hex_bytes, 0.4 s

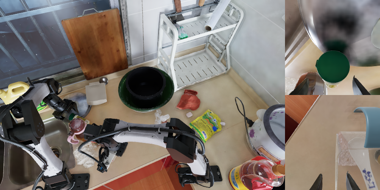R -131 789 220, -4 100 2, -91 -4 41, 33. L -389 818 408, 31 94 -11, 39 -3 92, 63. Camera 875, -1 83 55, 100 1 0

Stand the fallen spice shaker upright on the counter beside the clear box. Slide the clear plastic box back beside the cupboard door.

8057FB898800800800A5E8028008A97FA8048004F2
